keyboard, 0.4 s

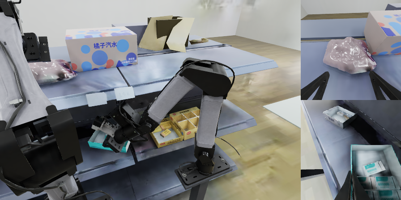R -186 521 502, -74 65 18, 19 -6 98, 3. L -357 150 485, -31 52 79, 93 2 35, 92. Camera 583, 0 52 85, 100 0 0

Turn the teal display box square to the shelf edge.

R> d51 r2 s5 q15 x3
